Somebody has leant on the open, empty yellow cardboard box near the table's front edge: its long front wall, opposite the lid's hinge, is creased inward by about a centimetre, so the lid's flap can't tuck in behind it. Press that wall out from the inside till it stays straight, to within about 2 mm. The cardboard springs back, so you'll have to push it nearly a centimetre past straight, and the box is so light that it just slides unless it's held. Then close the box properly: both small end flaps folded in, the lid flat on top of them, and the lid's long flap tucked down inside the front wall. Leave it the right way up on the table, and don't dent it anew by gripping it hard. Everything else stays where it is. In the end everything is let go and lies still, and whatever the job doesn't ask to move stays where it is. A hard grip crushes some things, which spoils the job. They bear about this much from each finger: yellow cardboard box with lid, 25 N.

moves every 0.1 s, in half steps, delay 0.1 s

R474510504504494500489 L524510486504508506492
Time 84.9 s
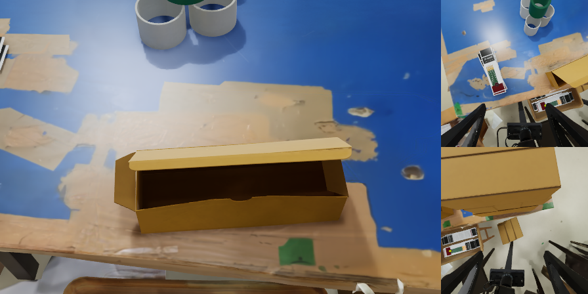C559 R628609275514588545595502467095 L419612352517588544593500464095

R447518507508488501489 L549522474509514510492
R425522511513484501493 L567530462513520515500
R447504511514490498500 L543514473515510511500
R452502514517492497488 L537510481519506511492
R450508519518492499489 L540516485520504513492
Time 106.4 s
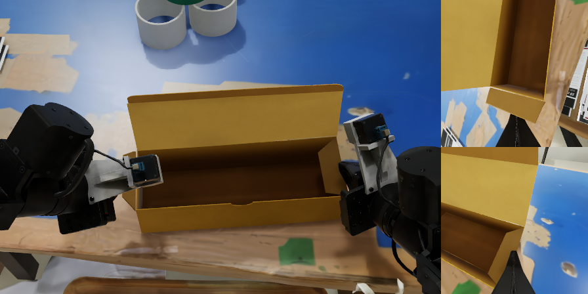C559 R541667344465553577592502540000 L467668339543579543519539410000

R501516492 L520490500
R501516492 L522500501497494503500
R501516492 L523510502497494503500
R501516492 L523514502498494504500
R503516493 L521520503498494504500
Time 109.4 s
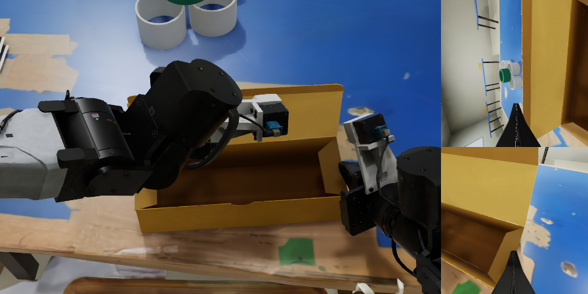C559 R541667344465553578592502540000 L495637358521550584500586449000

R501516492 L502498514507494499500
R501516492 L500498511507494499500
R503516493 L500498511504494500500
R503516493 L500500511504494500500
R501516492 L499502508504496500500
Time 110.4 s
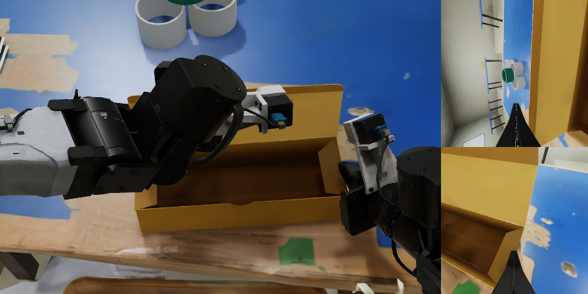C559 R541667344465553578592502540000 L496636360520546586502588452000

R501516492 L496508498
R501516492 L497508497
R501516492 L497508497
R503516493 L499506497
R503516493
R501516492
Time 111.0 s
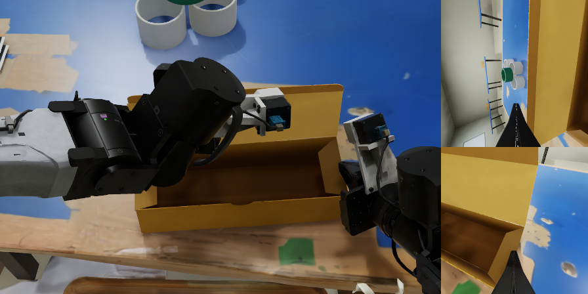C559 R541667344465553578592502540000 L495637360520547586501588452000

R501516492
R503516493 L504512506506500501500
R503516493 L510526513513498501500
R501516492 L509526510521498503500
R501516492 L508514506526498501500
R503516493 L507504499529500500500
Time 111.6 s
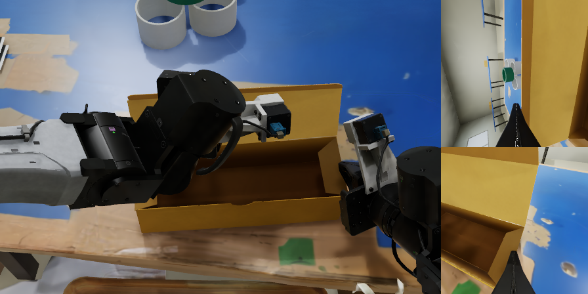C559 R541667344465553578592502540000 L495641361518542589500590457000

R501516492 L509494495531500499500
R501516492 L513482495537500496500
R503516493 L511478494539500495500
R501516492 L510476491539500495500
R503516493 L511476490539500495500
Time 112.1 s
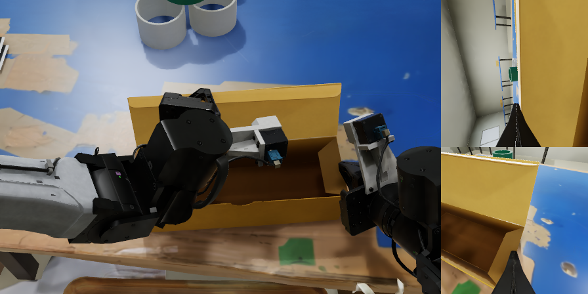C559 R541667344465553578592502540000 L495644360518527595496596474000

R501516492 L512474488537500495500
R501514492 L510478487536500494500
R503516493 L508484486527500494500
R503514493 L506490485516500494500
R501516492 L506498485509502495500
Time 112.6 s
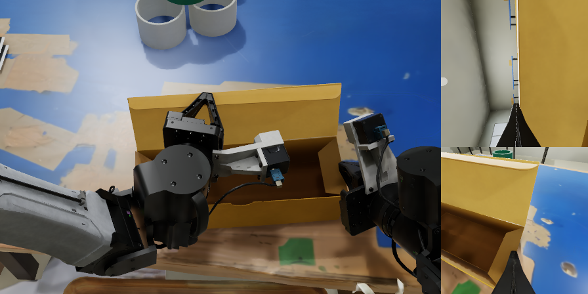C559 R541667344465553578592502540000 L496643358517508598496600493000

R501516492 L506504487504502495500
R501516492 L507512490
R503514493 L506518492
R503514493 L506516492
R501514492 L506516492
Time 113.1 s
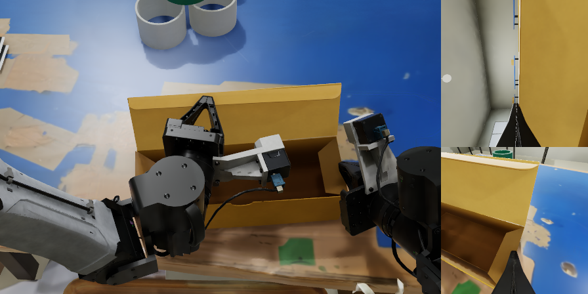C559 R541667344465553578592502540000 L496643357517504598500600496000

R501516492 L505506493492504503500
R501516492 L507494494483504503500
R501516492 L506492496471504502500
R501516492 L507490499462504501500
R507488490 L507492505454502495500
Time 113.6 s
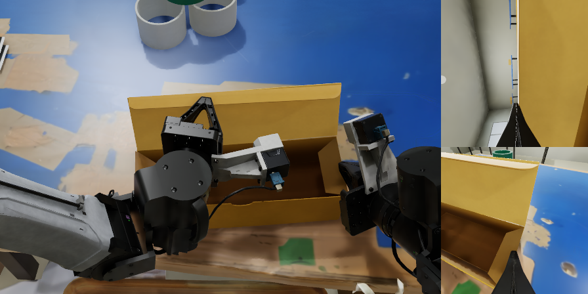C559 R541667344465553578592502540000 L496643356517511598498599489000

R513460486 L506502507448504494500
R530454463 L499514508447502496500
R546450441 L496522505448502499500
R553444434 L495520498452502499500
R552438442507498503500 L495512496458502497500
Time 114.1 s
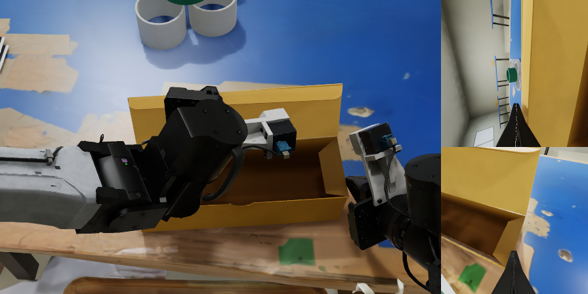C559 R545670333467563570591503541000 L497643360517538591500592461000

R545414467519500506500 L496504494463502495500
R531372499536500512500 L498498495467502494500
R512358527544498515500 L501492494476502494500
R508362532546498516500 L501492494481502494500
R509374530544498515500 L501492494483502495500
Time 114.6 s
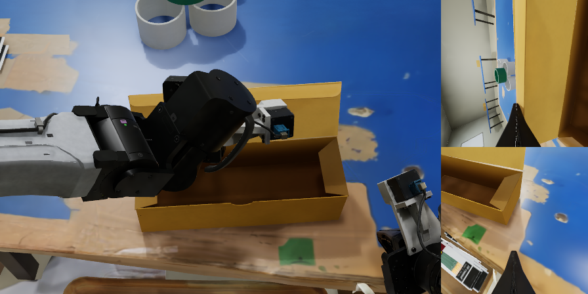C559 R553673321468570563591505541000 L497645361518552583501585447000

R511378525543500512500 L501492494483502495500
R505372537544500513500 L501494498470500493500
R499370548544500513500 L499496502458500492500
R497376551544500513500 L499498506449500493500
R497380551543500512500 L499512502441502496500
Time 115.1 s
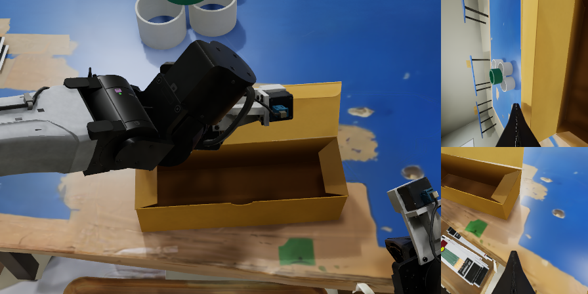C559 R554673318468571563591505541000 L497642364520563575505576435000

R497380551544500513500 L498526495437502498500
R497380551544502513500 L497532488435504500500
R495384550543502512500 L494528478449504502500
R491402544536500512500 L495520472464504502500
R491430535527500508500 L496516470478502501500
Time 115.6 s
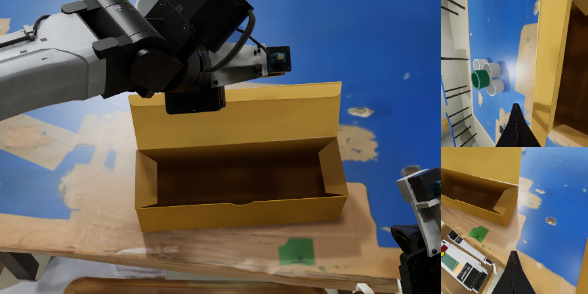C559 R555663321466563570591503541000 L496644367521581555506555416000

R492454527519500506500 L501508478485502500500
R494468519514500504500 L505502485490500498500
R496478514509500504500 L506498487492500499500
R498486510505500502500 L506498492
R498492504 L504498495
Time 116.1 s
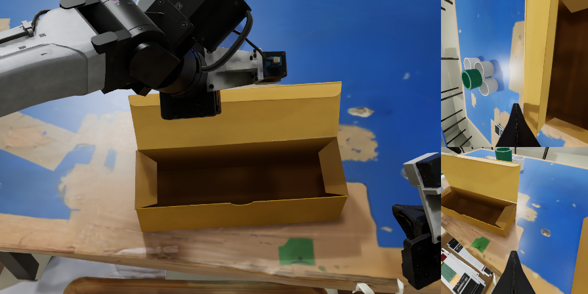C559 R554658324465556575591502541000 L496645364521584550506550413000

hold
hold
hold
hold
hold
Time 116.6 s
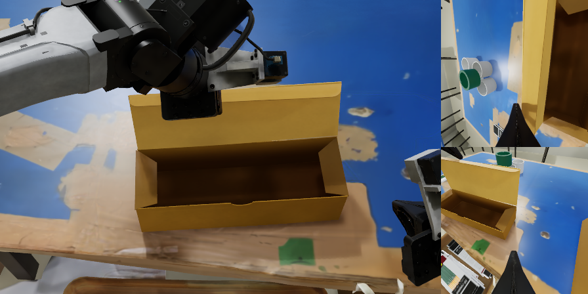C559 R554657324464556575591502542000 L496646364521585549506549413000

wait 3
R501504498
R501504498
R501504498 L501522512490502498500
R501504498 L503542523479502497500
R501504498 L504542511487502499500
L496532494502502501500
L497510468512504503500
L497498453516504503500
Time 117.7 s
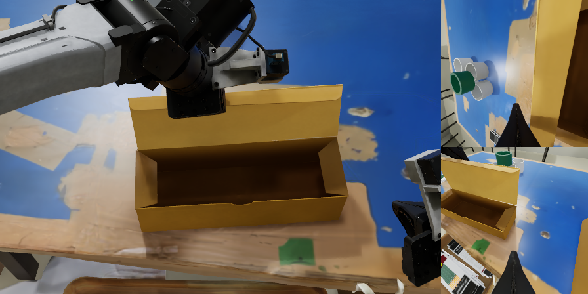C559 R554657324464556575591502542000 L497652366521587545506545411000

L499482447513502499500
L497470453513498495500
L499474453512494492500
L498484449510494493500
L508496447507494494500
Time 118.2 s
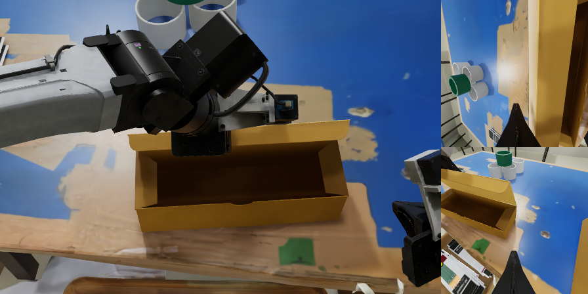C559 R554657324464556575591502542000 L499654352521585547501548412000

L518500449506492496500
L512508453506492496500
L502522455506492496500
L490538463505492498500
L486542472505492498500
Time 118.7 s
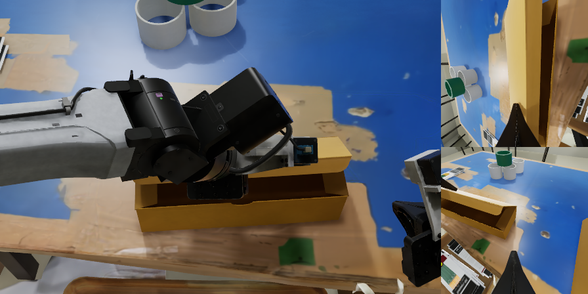C559 R554657324464556575591502542000 L504658342522585548501549413000

L491524485504492495500
L493512495505494493500
L496510500507494494500
L491514500506494496500
L492516499505496498500
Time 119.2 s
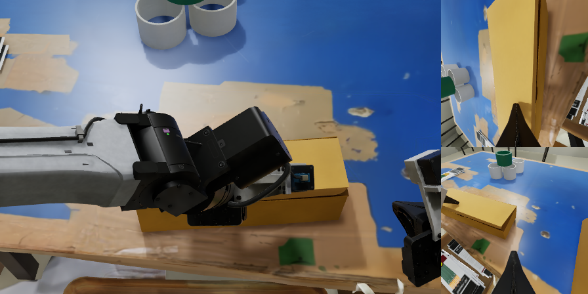C559 R554657324464556575591502542000 L503664338522585548503549413000

L491520500505496498500
L490516502
L490518502
L490518502
L490520502
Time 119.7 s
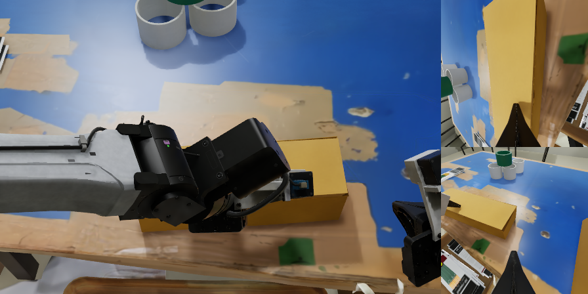C559 R554657324464556575591502542000 L504666337523584549504549413000

L488524503
L488528503
L488528503
L486522502
L484522502
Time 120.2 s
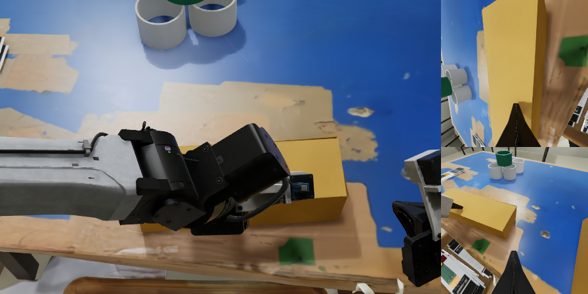C559 R554657324464556575591502542000 L504667337524583550505550414000

L482522501499498506500
L482524501499498506500
L482522501499498506500
L481522498499498506500
L482522496497498507500
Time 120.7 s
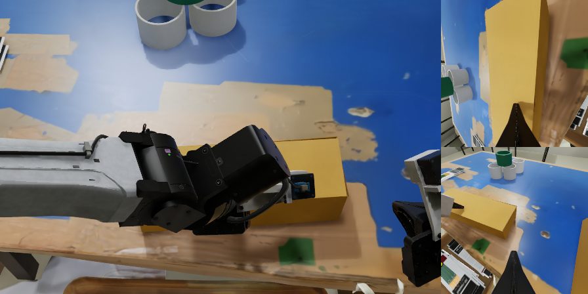C559 R554657324464556575591502542000 L505667338525582552506552415000

L483522495497500507500
L483522495494500508500
L481522494494500508500
L481522494494500508500
L481522494494500508500
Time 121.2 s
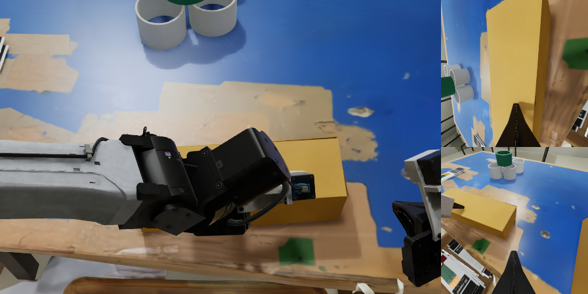C559 R554657324464556575591502542000 L505667338525581553506553416000

L481520494494500508500
R502498496500500500516 L488492488494500508514
R503496493500500500516 L492462483494500508514
R503496493500500500512 L495456482494500508511
R505494489500500500517 L486442463495502507517
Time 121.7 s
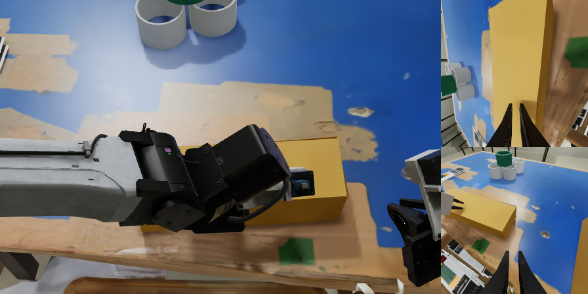C559 R554657324464556575591502541016 L504666338522582552506552415013

R506496485500500500517 L485422454503502499517
R505500485498500499509 L489422460504500495510
R505502483498500499516 L483410455506500492517
R505504483496500498516 L477402459511498490517
R505504485496500498509 L480406467512496488509
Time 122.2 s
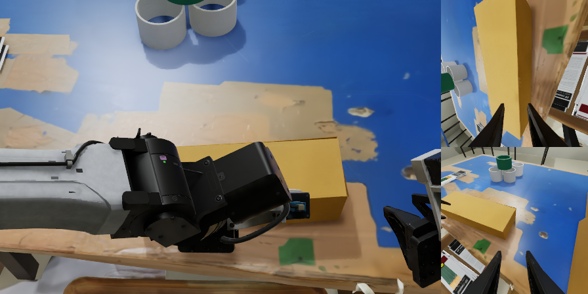C559 R555655323464555576591502541047 L499661328518586549501549413046

R505504485496500498517 L479404464514496489517
R506504485496500498517 L474414469513496490517
R507504484496500498509 L474416471512496492510
R506506485 L481424483511496490500
R504508486498500499516 L486426487512496488517
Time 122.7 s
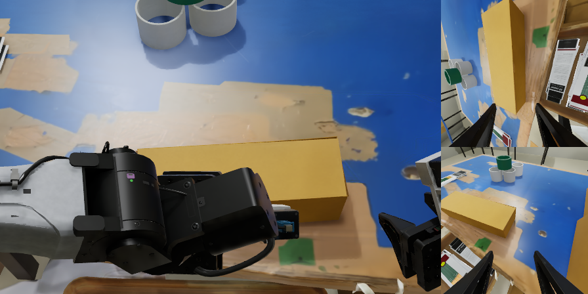C559 R556653322465555576591502541064 L495652319518584551500552414063

R504508486496500498516 L489428491512496488517
R504508486496500498509 L492426488513496486509
R502504490 L496426489511496485500
R502504490 L498426495512496483500
R502506490 L501426498510496483500
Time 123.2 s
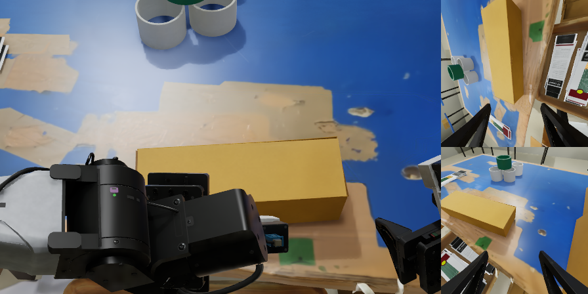C559 R556653321465555576591502541080 L491650316515584552499553415079

R502506490 L502426496510498483500
R503506488 L503424497510498483500
R502506490 L503426497510498483500
R502506495 L506430501510498483500
R502504496 L507436503510498483500
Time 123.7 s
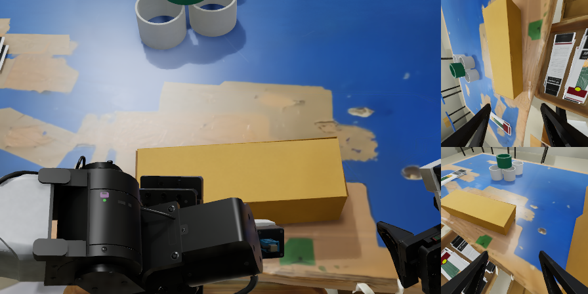C559 R556654320465556575591502541080 L490648314515584553499553415079

R501504498 L510438507510498483500
L512438507511498481500
L512438507511498481500
L512440507511500481500
L510446507507500484500
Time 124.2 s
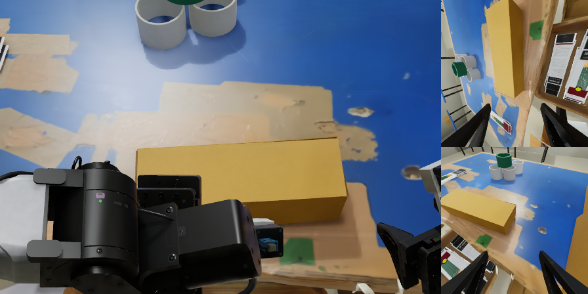C559 R556654320465556575591502541080 L490644314517582554502555417079

L507466505505500489500
L505488502
L502504501
L500508500
L501508498
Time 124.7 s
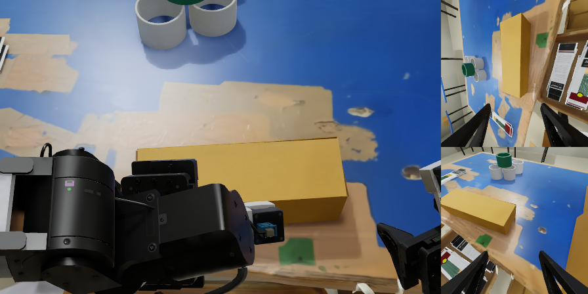C559 R556654320465556575591502541080 L491639315522579557505557418079

L501508498
L501508498
L501508498
L501506498
L500508500
L500508500
L500508500
L500504500
hold
L500504500
hold
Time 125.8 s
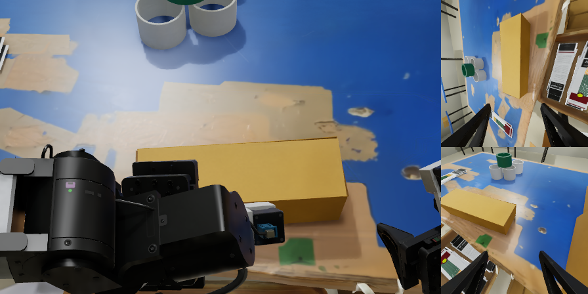C559 R556654320465556575591502541080 L491639315522580557505557418079

hold
hold
hold
hold
hold
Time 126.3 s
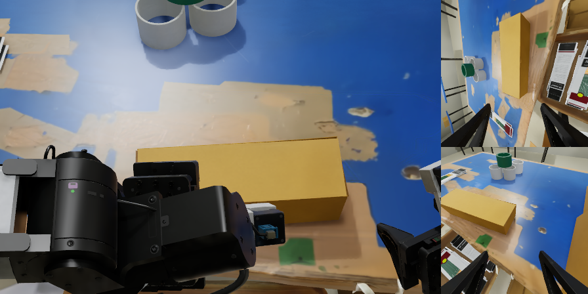C559 R556654320465556575591502541080 L491640315521580557505557418079

hold
hold
hold
hold
hold
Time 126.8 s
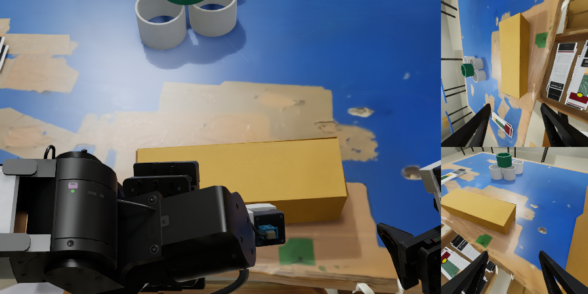C559 R556654320465556575591502541080 L491640315521580556505557418079

done
